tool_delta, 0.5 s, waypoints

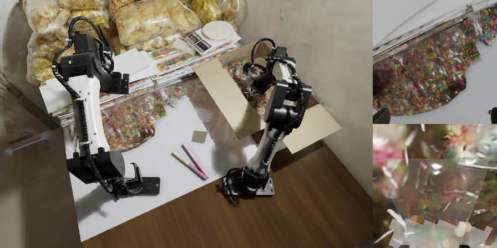R 316 805 633, -16 94 30, 68 -12 72, 40. L -264 590 474, 0 89 46, 100 1 -1, 94. Camera 896, -1 88 48, 100 1 0

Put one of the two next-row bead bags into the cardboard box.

R502501495499501499495 L500500500
